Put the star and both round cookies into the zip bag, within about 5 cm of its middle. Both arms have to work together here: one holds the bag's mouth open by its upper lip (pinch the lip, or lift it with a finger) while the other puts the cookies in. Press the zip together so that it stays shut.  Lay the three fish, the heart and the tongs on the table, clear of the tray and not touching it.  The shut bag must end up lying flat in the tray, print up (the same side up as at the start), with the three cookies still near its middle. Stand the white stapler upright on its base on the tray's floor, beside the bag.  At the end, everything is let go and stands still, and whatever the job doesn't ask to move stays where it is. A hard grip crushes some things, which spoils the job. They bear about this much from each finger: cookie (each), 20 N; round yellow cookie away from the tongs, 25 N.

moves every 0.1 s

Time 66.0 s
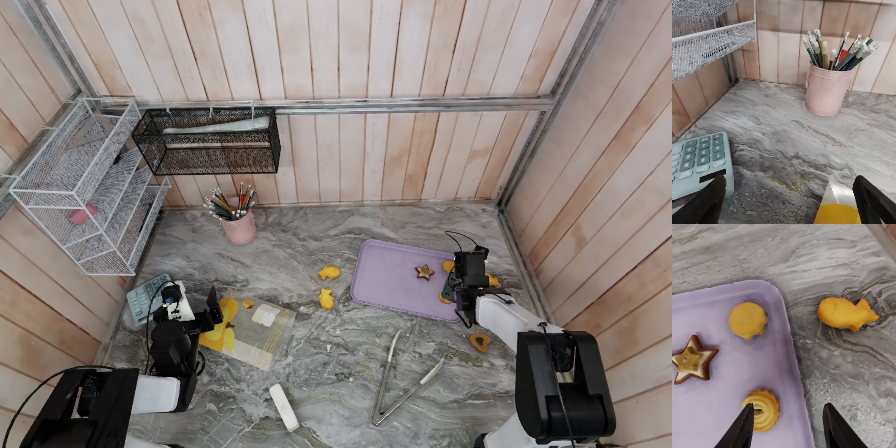C550 R573708366524579557590504457049 L404694358483519597598495518093

R467491486503491502500
R469490486503492502500
R468493483502492502500
R461495476501490502500
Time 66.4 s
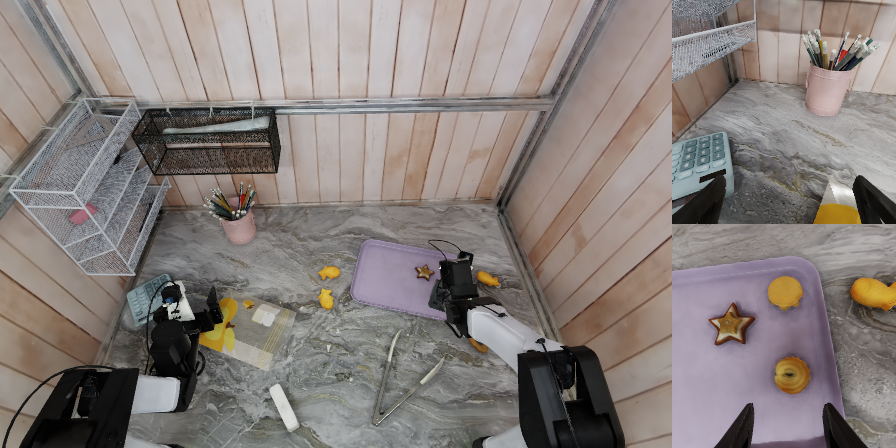C550 R562707361517578560594505466049 L404694358483519597598495518093

R469494482501492502500
R472494482501493502500
R470495480501493501500
R463496474501491501500
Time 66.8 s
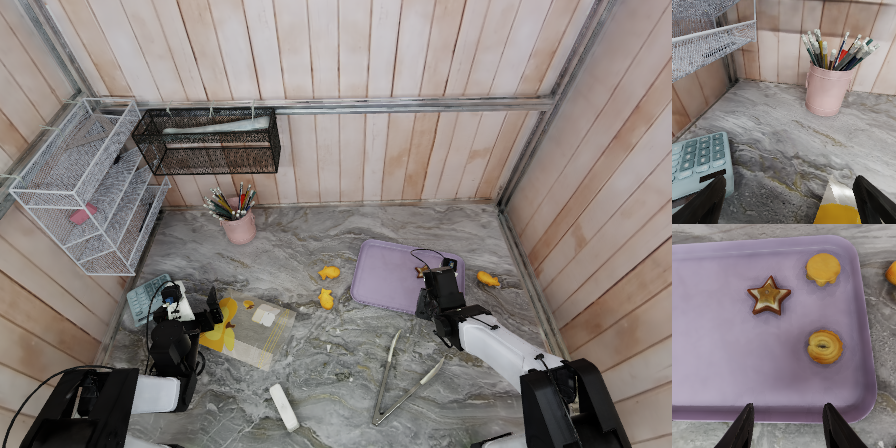C550 R552706356511579561597506475049 L404694358483519597598495518093

R471496480501493501500
R474496481501494501500
R473496480501494501500
R466497475500492501500
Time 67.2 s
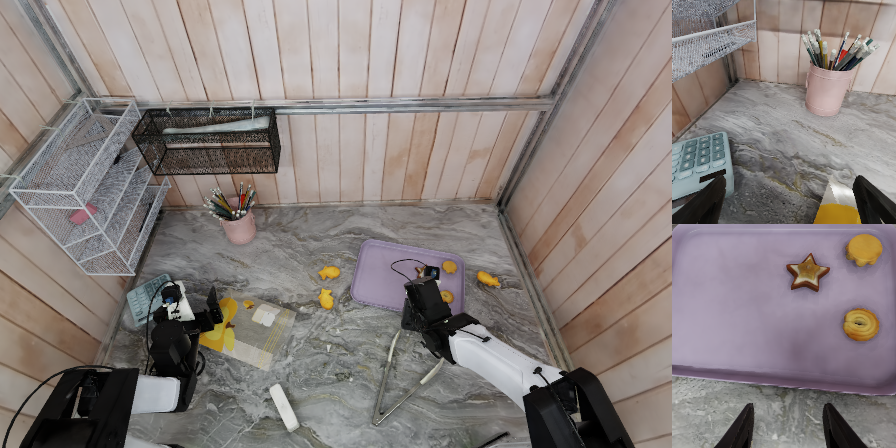C550 R541706350505579561598507484049 L404694358483519597598495518093

R473496480500494502500
R476496480500495501500
R474497479500494501500
R466496475501492501500
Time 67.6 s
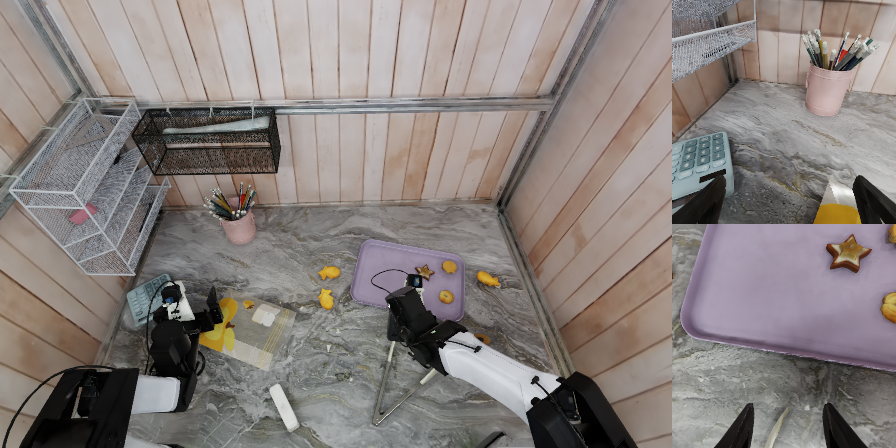C550 R531705344499579561599507492049 L404694358483519597598495518093

R475496480501494501500
R477496481501495501500
R475496480501495501500
R467495476501492502500
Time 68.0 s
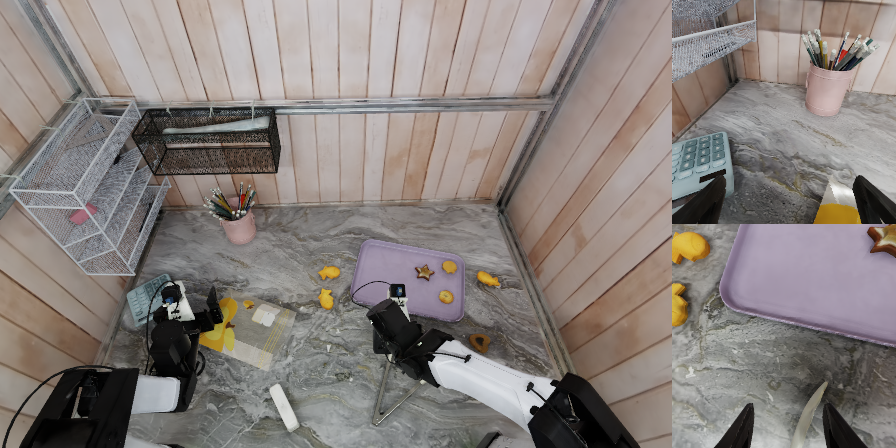C550 R524705339495580560600507499049 L404694358483519597598495518093

R474495482501494502500
R475494484501495502500
R472493484501495502500
R463492480501492502500
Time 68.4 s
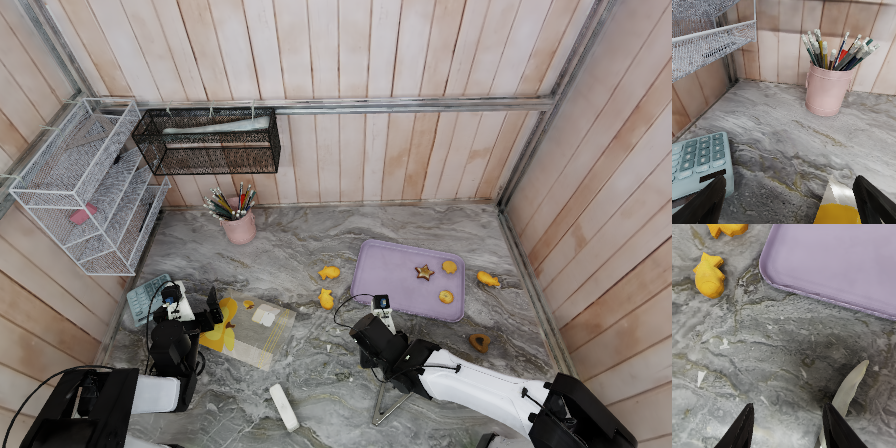C550 R515706332489580559599508507049 L404694358483519597598495518093

R470493486501494502500
R472493487501495502500
R470493485501494501500
R462493480501492502500
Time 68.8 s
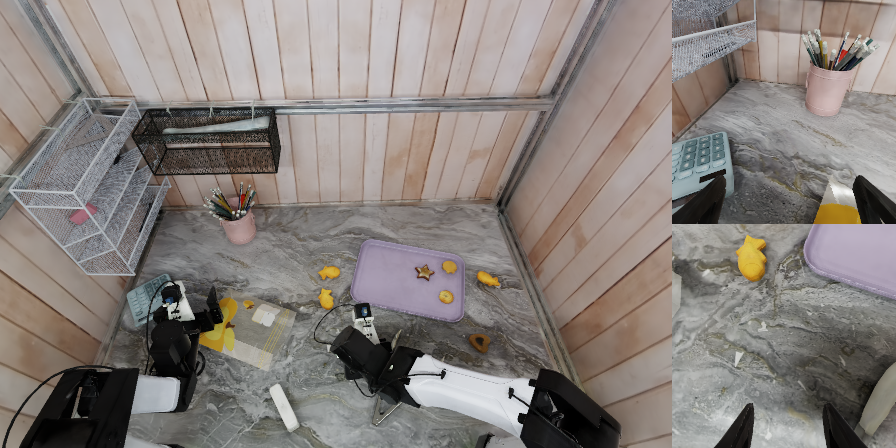C550 R503705326483580557598509517049 L404694358483519597598495518093

R471493485501494502500
R473494486501495502500
R470494484501494501500
R462493480501492502500
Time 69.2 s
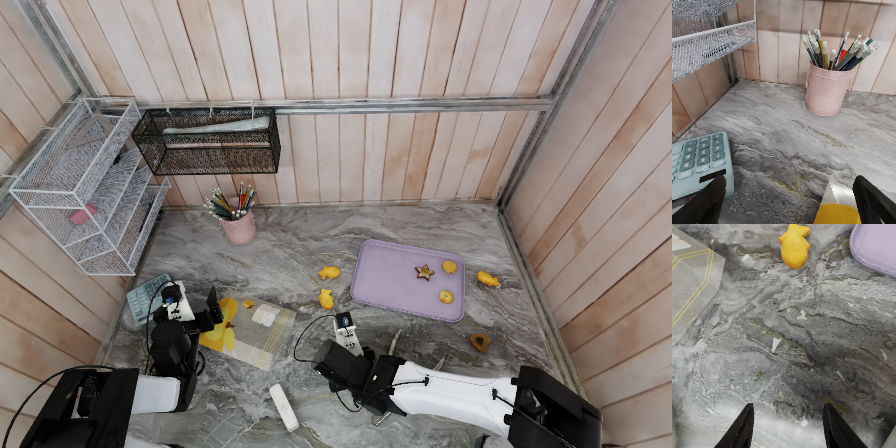C550 R493705320478580555596510525049 L404694358483519597598495518093

R470493484500493502500
R472493485500494502500
R470494483500493502500
R462494478500491502500
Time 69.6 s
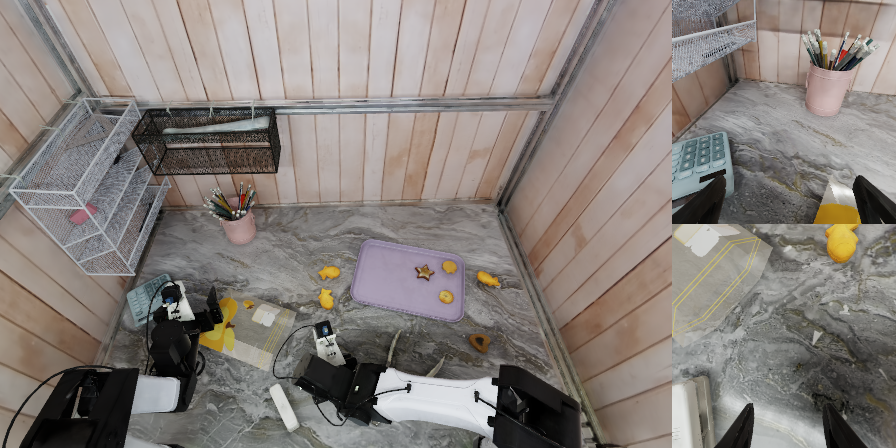C550 R483704315473580553594511532049 L404694358483519597598495518093

R458494474500490502500
R458494476500490502500
R463494479500491502500
R468495481500492501500
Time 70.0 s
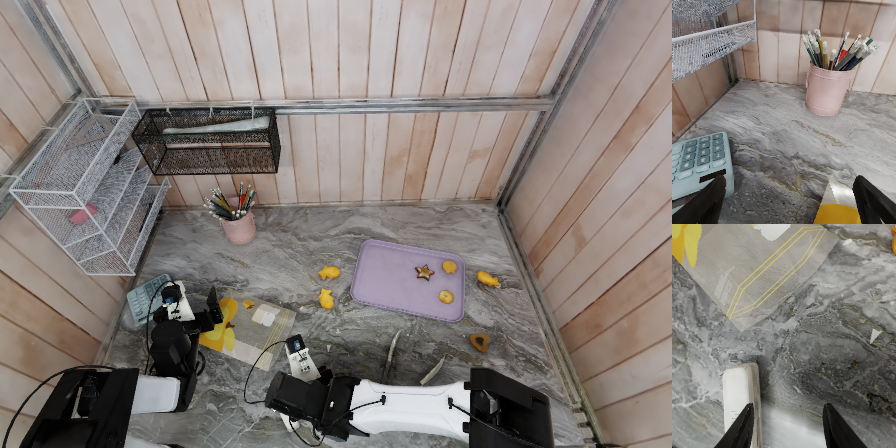C550 R471704308467580550590512542049 L404694358483519597598495518093

R474495483499493501500
R477495485499494501500
R485496489499495501500
R487497489499495501500
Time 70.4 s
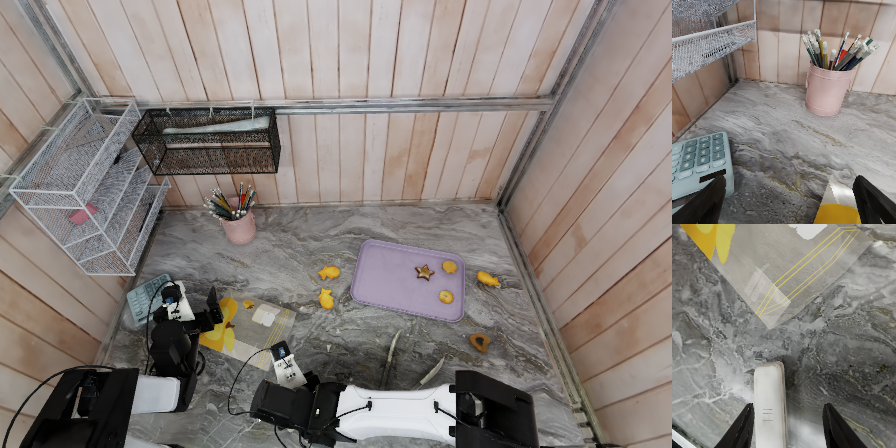C550 R465703305464580548588512545049 L404694358483519597598495518093

R488498489499495500500
R486497488499495501500
R485497488499495501500
R487496489499495501500
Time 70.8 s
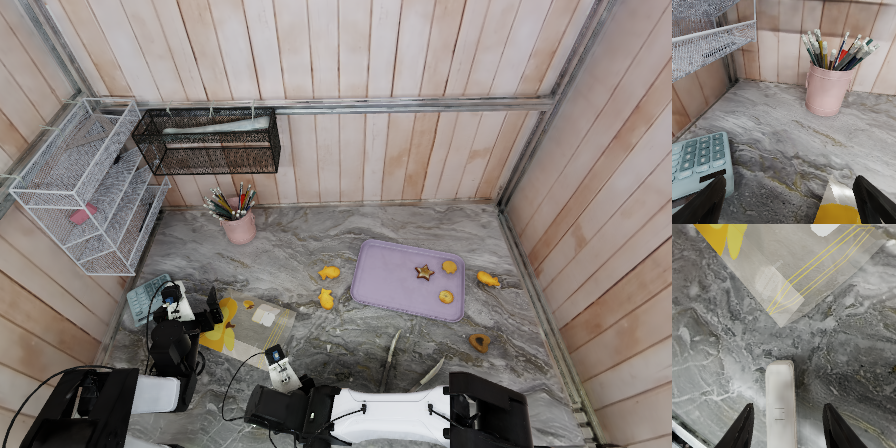C550 R463703303463580548587512547049 L404694358483519597598495518093

R487496490499495501500
R487497490499495501500
R490497490499495501500
R492498491499496500500
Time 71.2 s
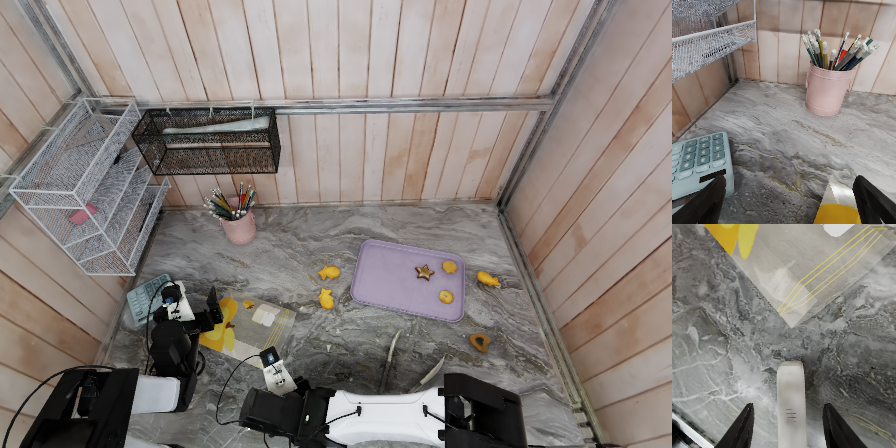C550 R460703302462580547587512549049 L404694358483519597598495518093

R494497493499496500500
R494497494499496500500
R495497494499497501500
R495497494499497501500
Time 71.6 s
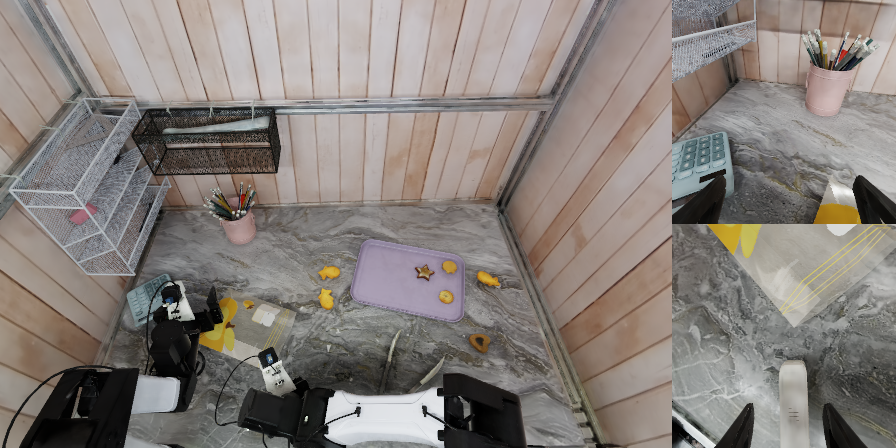C550 R460703301462580546586512549049 L404694358483519597598495518093

R495497494499497501500
R496498496
R498498498
hold
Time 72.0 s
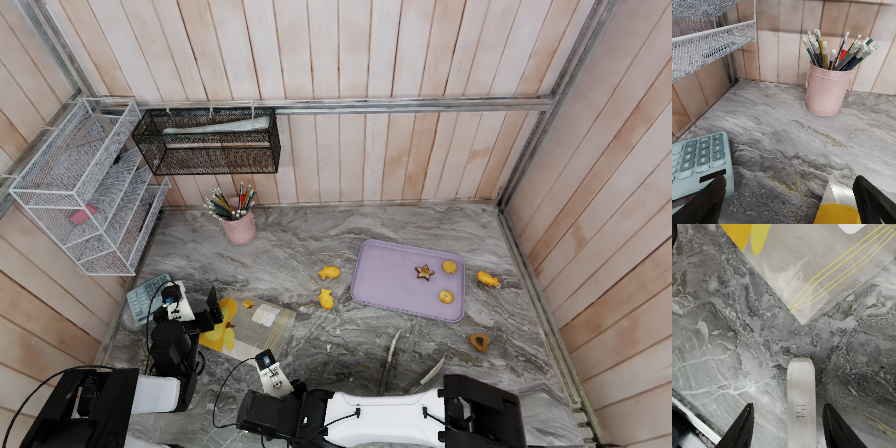C550 R459703300461580545585513551049 L404694358483519597598495518093

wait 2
R501507500500500498500
R502515500500500496500
R503525499499500493500
R505532499499500491500
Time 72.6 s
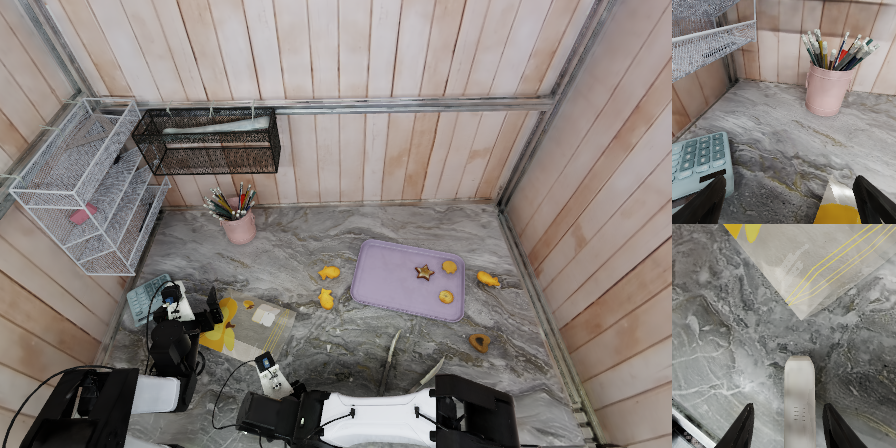C550 R459707300464582544585510551049 L404694358483519597598495518093

R505529499499500492500
R505524499499500493500
R504519499499500495500
R504518499499500495500
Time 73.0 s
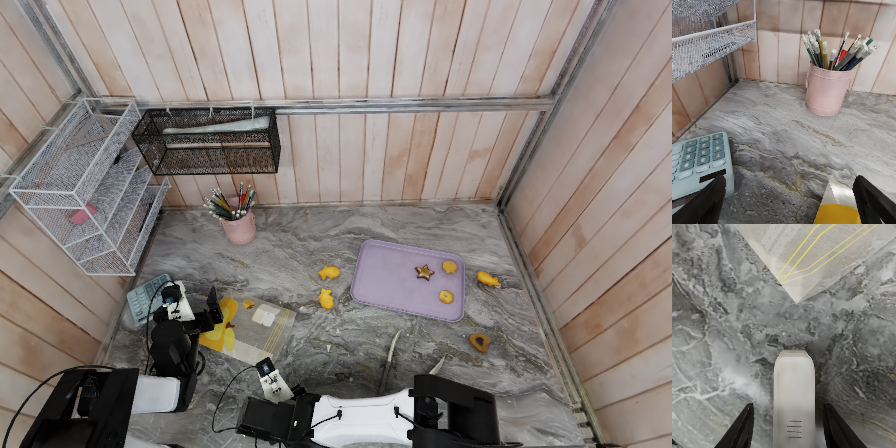C550 R460714300470585543586505551049 L404694358483519597598495518093

R504517499499500495500
R504517499500500495500
R504512499500500497495
R503507500500500498495
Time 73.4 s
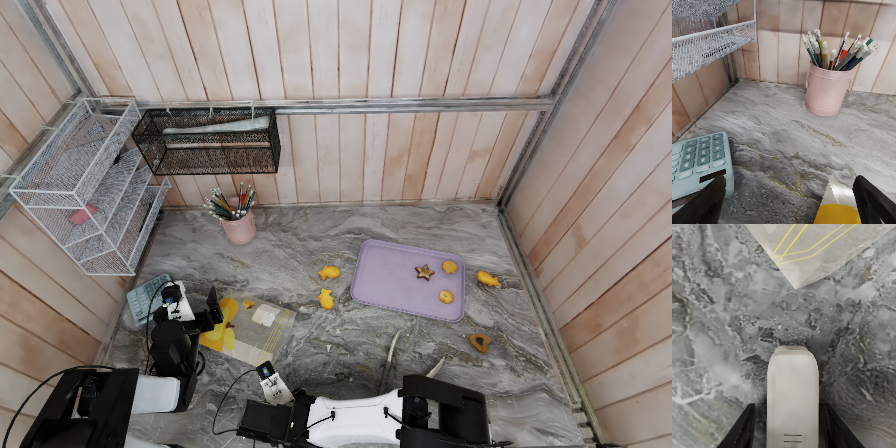C550 R461718299473586542586502551047 L404694358483519597598495518093

R503504500500500499490
R502503500500500499490
R502503500500500499490
R502503500500500499490
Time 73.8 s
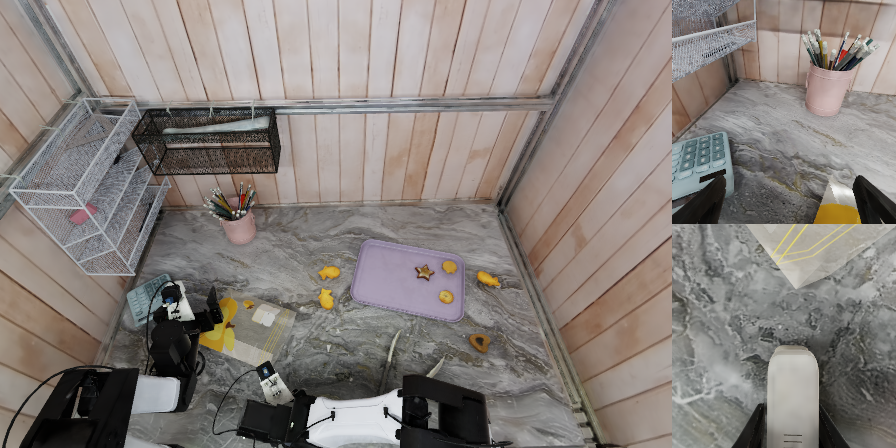C550 R461718299473586542586502552032 L404694358483519597598495518093

R502503500500500499490
R502503500500501499490
R502503500500501499490
R502503500500500499495
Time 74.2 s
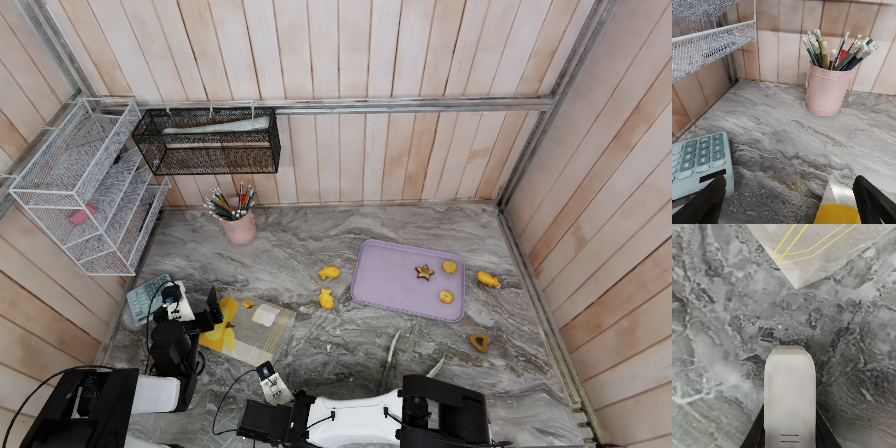C550 R461718299473586542586502552026 L404694358483519597598495518093

R502503500500500499495
R501494500500500501495
R499485501501501504505
R496472501501500508500
R494459502502500511500
R493454502502500512500
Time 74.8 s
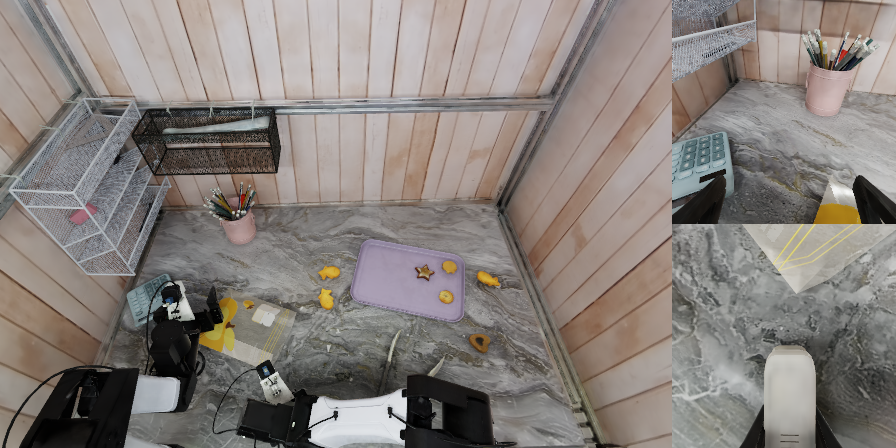C550 R460715299470585543585504552026 L404694358483519597598495518093

R492454502502501512500
R495467502502501509500
R497477501501500506500
R497481501501500505500
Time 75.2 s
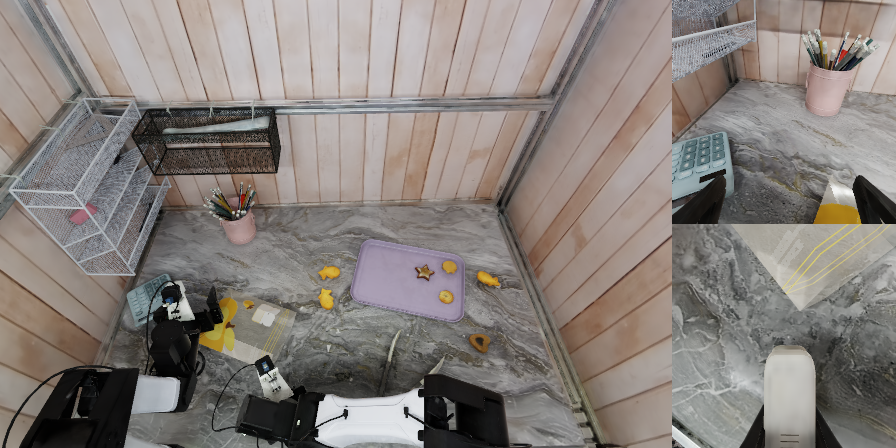C550 R460710299466584543585508552026 L404694358483519597598495518093

R497481501501500505500
R497481501501501506500
R497481501501501506500
R497482501501500505500
R498488501501500503500
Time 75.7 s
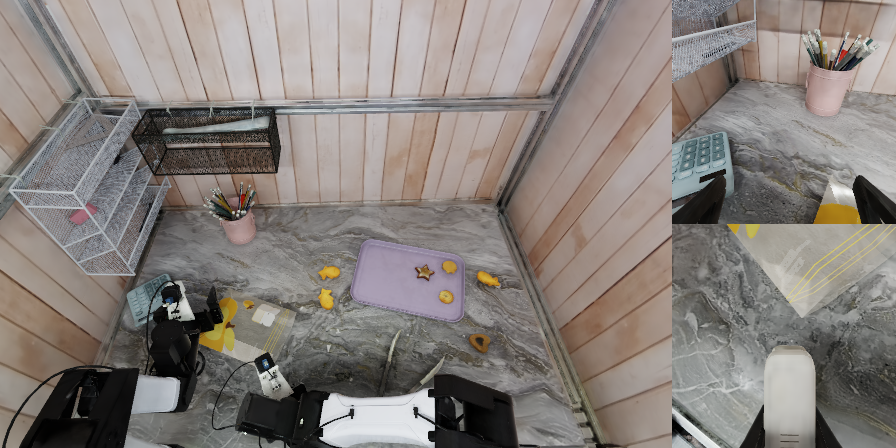C550 R459706300463582544585510552026 L404694358483519597598495518093

R499496501
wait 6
R506501511500503500500
R512501522500506500500
R519501534500509500500
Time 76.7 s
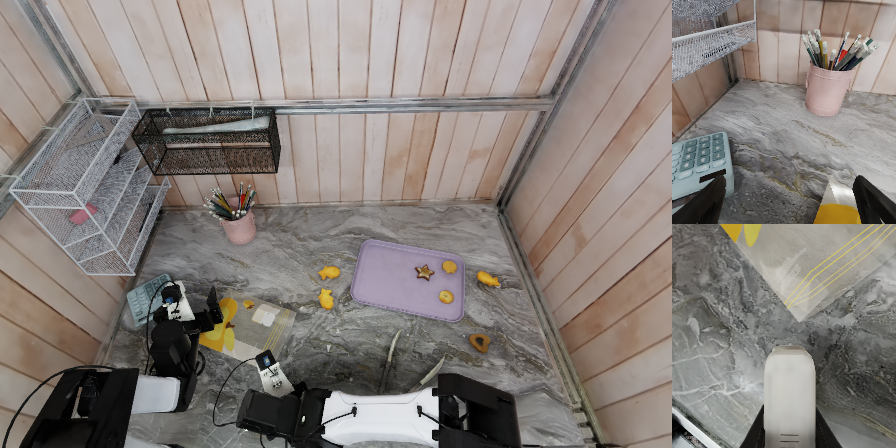C550 R460705302464582545586511550026 L404694358483519597598495518093

R525500541500510500500
R523498536501509500500
R520495534501507501500
R519494535501507502500
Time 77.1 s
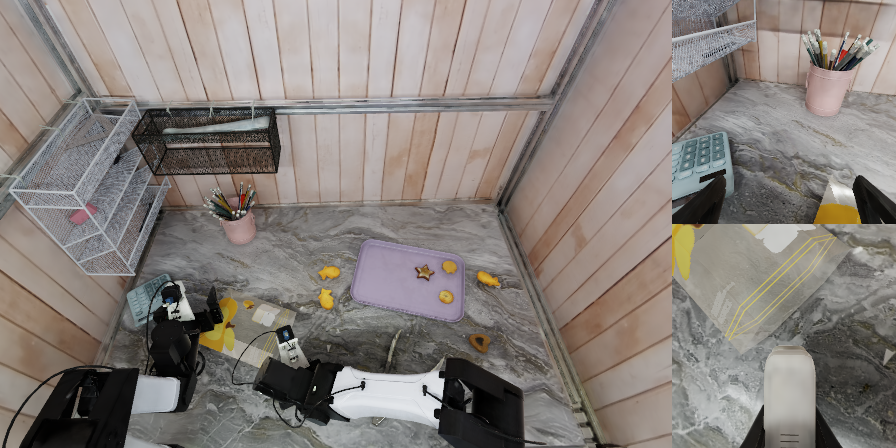C550 R467706315470582549591510540026 L404694358483519597598495518093

R522495538501508501500
R517496528500506501500
R517496527500506502500
R518496529500506502500
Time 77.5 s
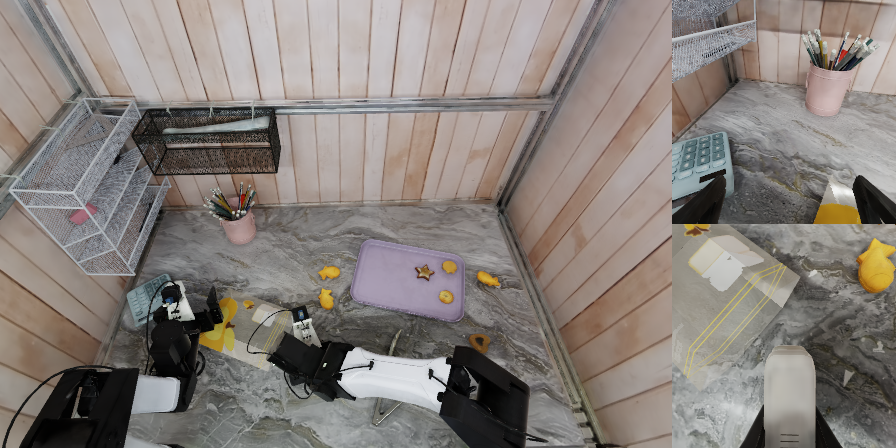C550 R474705325475582552595509531026 L404694358483519597598495518093

R520496534500507502500
R516496528500505502500
R516496529500505502500
R515496530500505502500
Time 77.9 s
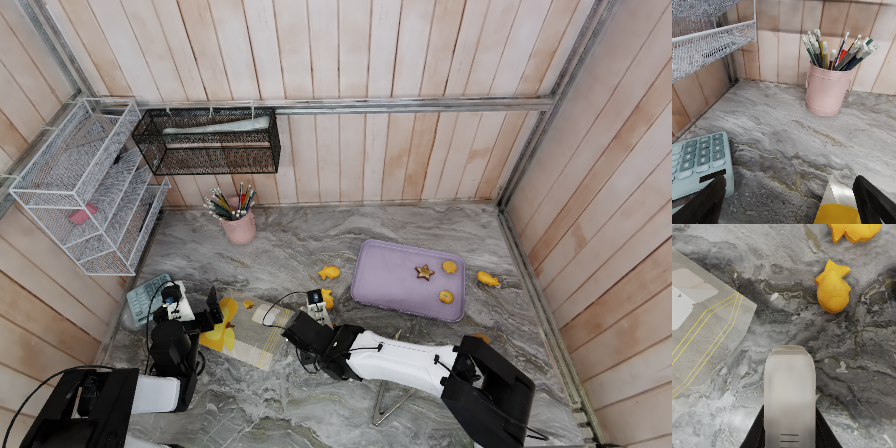C550 R481705335480582554597508523026 L404694358483519597598495518093

R517495535500507502500
R512495529500505502500
R511495531501506502500
R512498532500506501500
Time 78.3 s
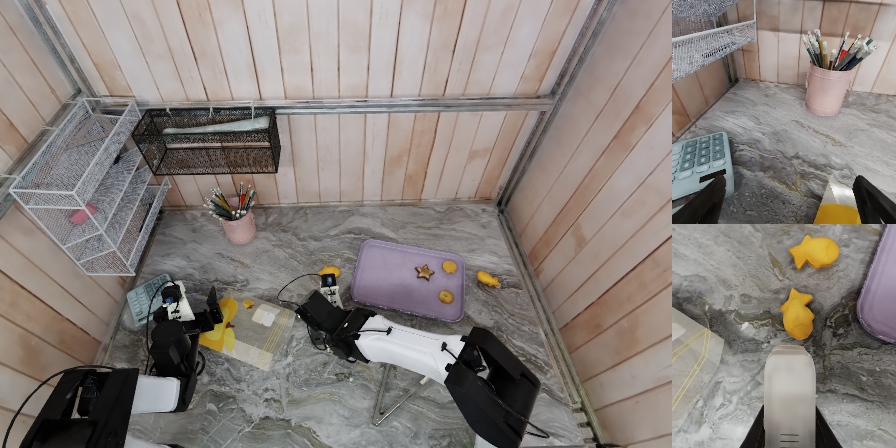C550 R487703344484581556599509514026 L404694358483519597598495518093

R515500537499507501500
R512503530499505500500
R515504530499505500500
R515504530498505500500
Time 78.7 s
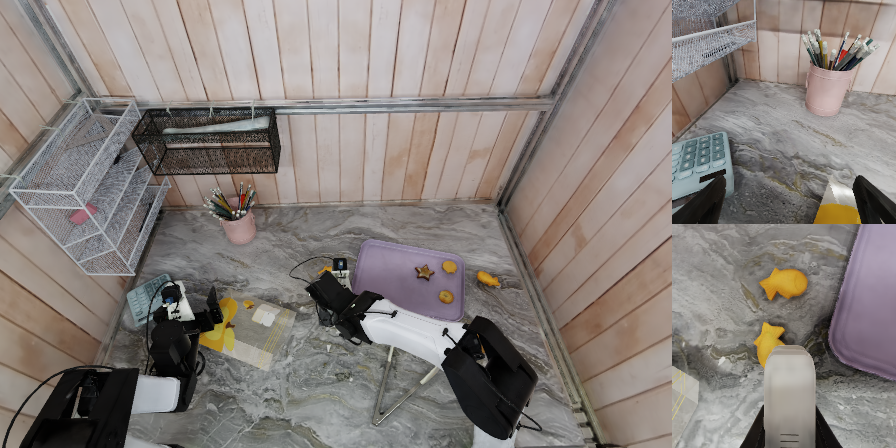C550 R492703355489581558599510506026 L404694358483519597598495518093

R517503536498507500500
R513503529498505500500
R516504529498506499500
R517505529498506499500
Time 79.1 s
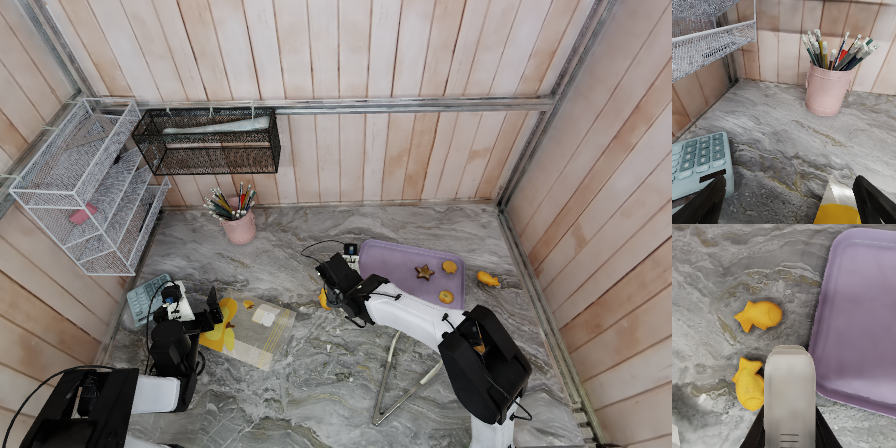C550 R498702364493581559599510498026 L404694358483519597598495518093

R519505536498507499500
R515505528498505500500
R518505529498506500500
R518506530498506499500
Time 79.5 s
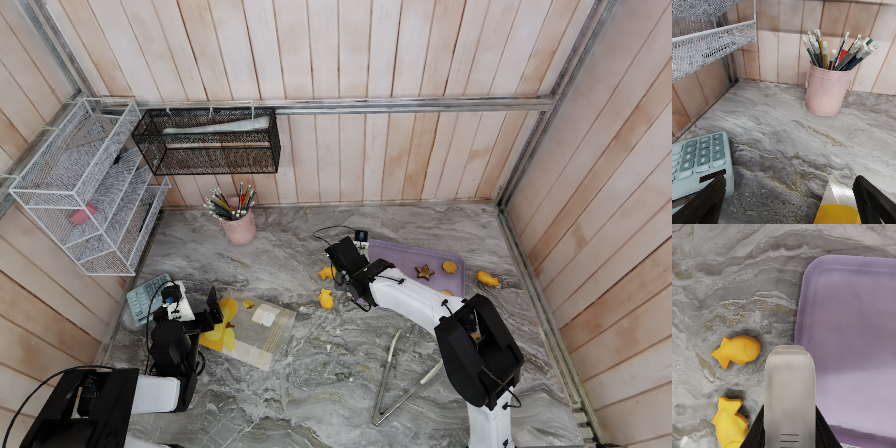C550 R504702375499580559599510489026 L404694358483519597598495518093

R518505536498507499500
R512506526498505500500
R518509527497506499500
R520511528496507499500
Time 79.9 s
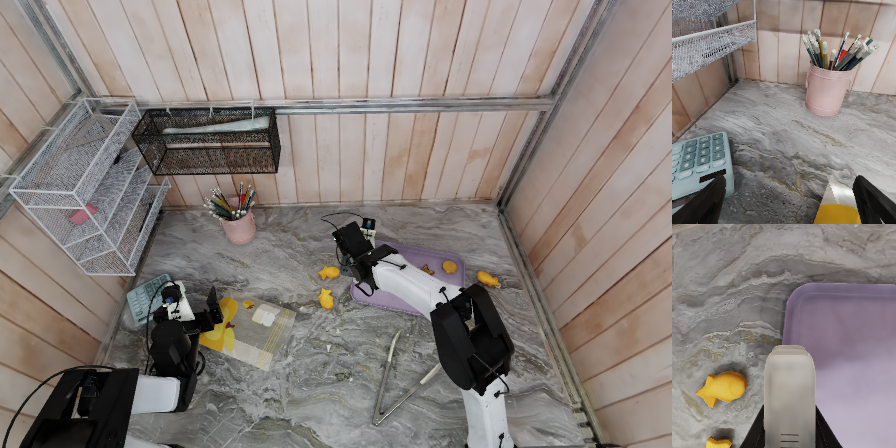C550 R509702385503580559598510482026 L404694358483519597598495518093

R520512532496507499500
R518523523495506498500
R515530512493504497500
R509532504492502497500
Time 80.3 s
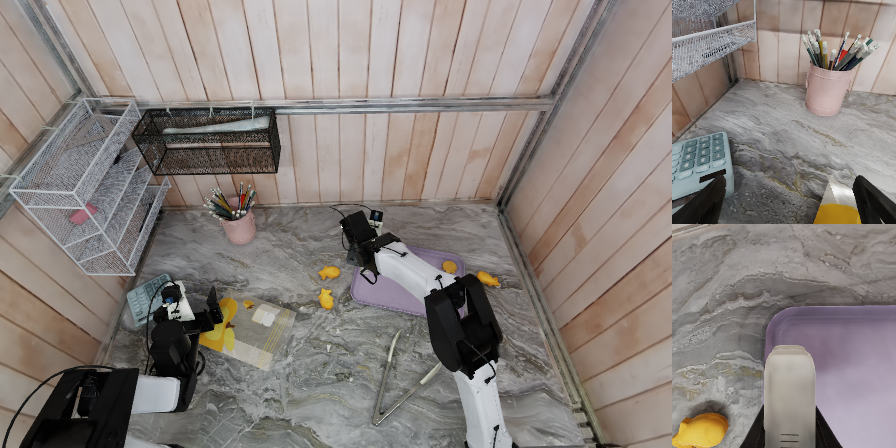C550 R514706392508582556597507475026 L404694358483519597598495518093

R505530501493501497500
R503525499494501498500
R502520500496501498500
R502518501496501499500
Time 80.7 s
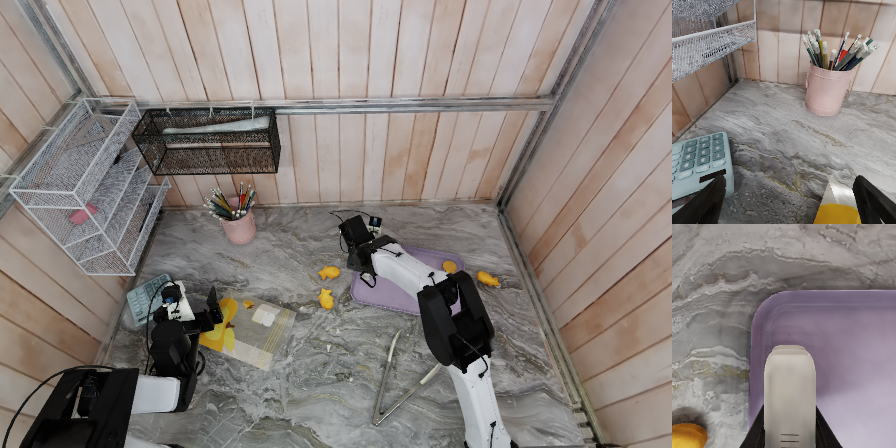C550 R515712392511585552597504475026 L404694358483519597598495518093

R502517501497501499500
R502516500497501499500
R503516500497501499500
R503517500496501499500
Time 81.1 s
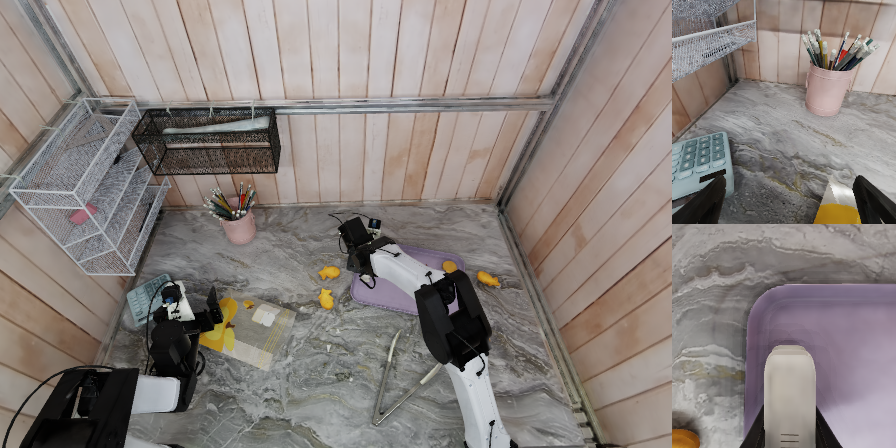C550 R515715391511585551597502475026 L404694358483519597598495518093

R503517500497501499500
R503514500497501499514
R502510500498501500514
R502509501498501500510
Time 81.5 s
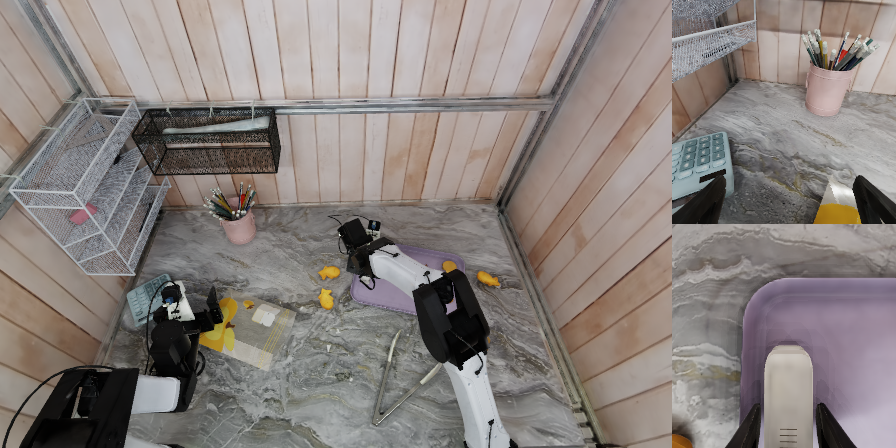C550 R515717391512586550597501475039 L404694358483519597598495518093

R502509501
R502509501
R502510499
R502509498
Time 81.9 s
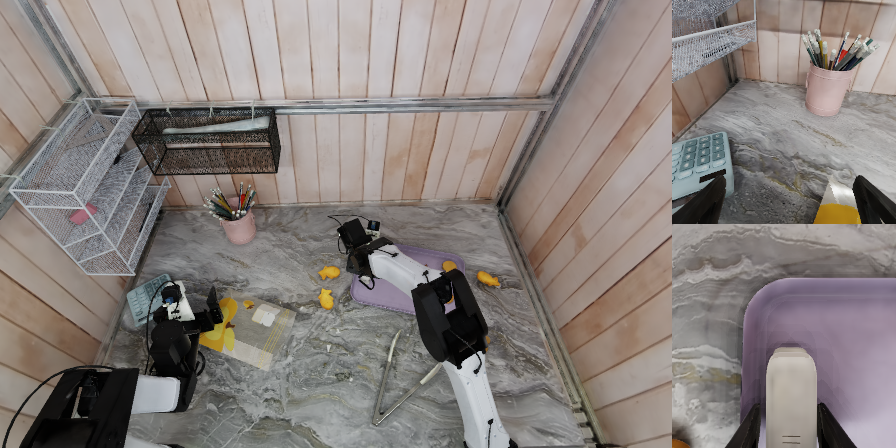C550 R515717392512586550597501475039 L404694358483519597598495518093

R501506498
R500503498
hold
hold
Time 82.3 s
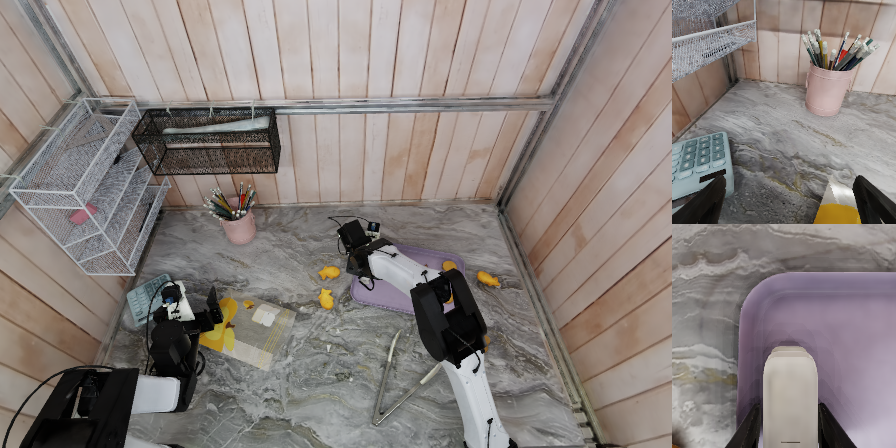C550 R515719391512586549597501474039 L404694358483519597598495518093

hold
R499490500501500501500 L508501493499498500500
R499479501504500502500 L516503486498496500500
R500467503507500503500 L525505476496494500500
R500455504510500504500 L526507470494491500500
